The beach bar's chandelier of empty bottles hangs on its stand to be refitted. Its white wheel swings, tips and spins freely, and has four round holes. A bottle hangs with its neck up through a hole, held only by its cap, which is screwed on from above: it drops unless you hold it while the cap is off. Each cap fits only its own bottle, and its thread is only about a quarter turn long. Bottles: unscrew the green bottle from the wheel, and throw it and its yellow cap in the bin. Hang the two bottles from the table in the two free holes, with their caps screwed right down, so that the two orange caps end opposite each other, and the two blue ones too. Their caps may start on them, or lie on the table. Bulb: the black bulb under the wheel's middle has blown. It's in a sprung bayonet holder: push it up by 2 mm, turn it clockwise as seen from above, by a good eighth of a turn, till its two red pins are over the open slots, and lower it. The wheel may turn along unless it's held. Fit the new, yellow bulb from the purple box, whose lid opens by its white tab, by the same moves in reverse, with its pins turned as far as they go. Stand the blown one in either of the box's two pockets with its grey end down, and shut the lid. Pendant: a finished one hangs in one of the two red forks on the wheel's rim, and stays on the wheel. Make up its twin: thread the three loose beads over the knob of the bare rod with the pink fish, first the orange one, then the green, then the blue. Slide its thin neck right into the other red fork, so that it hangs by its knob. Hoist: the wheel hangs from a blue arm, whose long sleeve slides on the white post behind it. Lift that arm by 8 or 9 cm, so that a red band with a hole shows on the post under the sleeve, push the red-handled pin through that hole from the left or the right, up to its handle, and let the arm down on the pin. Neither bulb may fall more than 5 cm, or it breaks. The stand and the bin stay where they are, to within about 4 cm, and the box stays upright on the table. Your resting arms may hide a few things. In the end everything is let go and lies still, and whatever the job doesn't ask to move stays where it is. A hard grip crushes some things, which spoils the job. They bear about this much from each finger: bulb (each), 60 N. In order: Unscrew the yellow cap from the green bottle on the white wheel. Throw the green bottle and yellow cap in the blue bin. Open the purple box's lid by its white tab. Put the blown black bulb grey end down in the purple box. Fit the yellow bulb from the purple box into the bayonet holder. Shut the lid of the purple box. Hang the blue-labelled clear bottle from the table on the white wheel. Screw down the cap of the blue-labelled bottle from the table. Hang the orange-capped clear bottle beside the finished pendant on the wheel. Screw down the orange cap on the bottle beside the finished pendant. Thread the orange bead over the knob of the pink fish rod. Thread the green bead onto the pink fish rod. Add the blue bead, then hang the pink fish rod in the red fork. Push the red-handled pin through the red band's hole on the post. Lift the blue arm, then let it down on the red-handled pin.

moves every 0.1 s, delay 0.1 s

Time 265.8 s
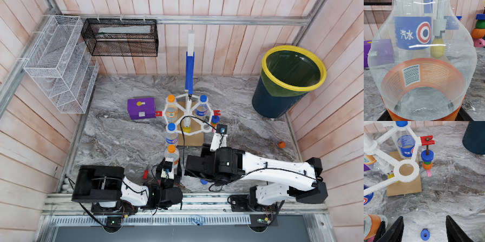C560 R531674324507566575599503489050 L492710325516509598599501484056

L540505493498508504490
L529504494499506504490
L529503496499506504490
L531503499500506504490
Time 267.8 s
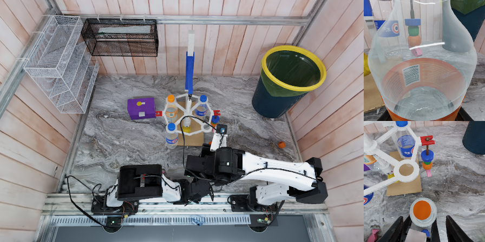C560 R531674324507566575599503489050 L532709329536508593593499464056

L502502501500500503490
L500503500500500504490
L498505500500500504490
L498505500500500504490
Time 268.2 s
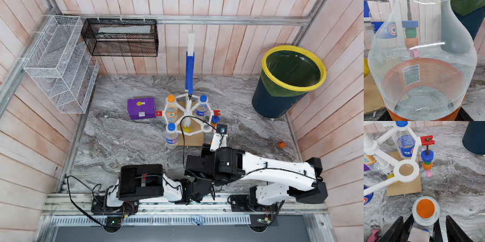C560 R531674324507566575599503489050 L534708329536507593593499464056

L498505500500500504490
L498505500500500504490
L498505500500499503490
L498504500499499503490
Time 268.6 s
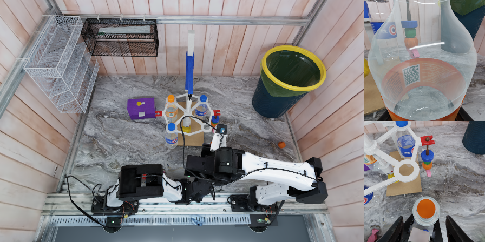C560 R531674324507566575599503489050 L534708329536507593593500463056

L498504500
L498502500
hold
L499497500
